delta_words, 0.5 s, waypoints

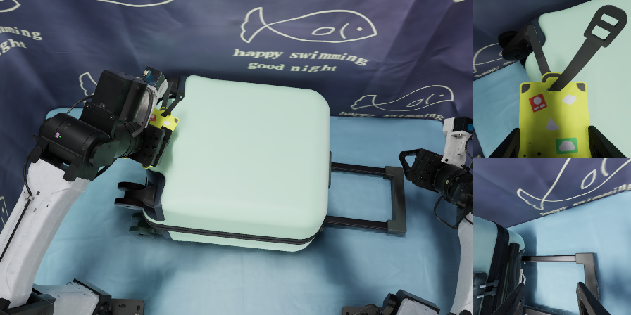R 361 878 375, -27 68 68, 89 45 -9, 53. L -156 759 377, 20 85 49, 90 4 -43, 65. Camera 1061, 0 92 40, 100 0 0

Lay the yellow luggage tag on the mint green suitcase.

R right 0 close 1 L right 101 down 13 tipnear 1 cw 4 tipleft 1 close 4
